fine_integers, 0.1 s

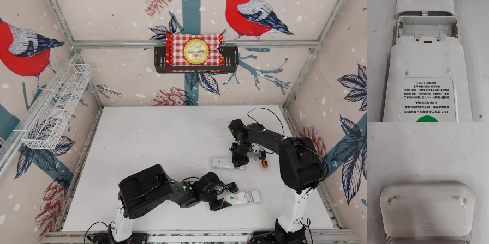R 340 -195 28, 0 0 -100, -100 9 0, 44. L 165 -127 17, 6 -79 -60, -100 -8 1, 54. Camera -126 70 885, 64 -1 -77, -1 -100 0
33978,-19526,2751,21184,-23193,-2,4393,16479,-12691,1705,17509,-16031,8628,5430

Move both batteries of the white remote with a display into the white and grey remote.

33746,-19456,2857,21272,-23091,-66,3960,16484,-12680,1706,17518,-16009,8623,4214
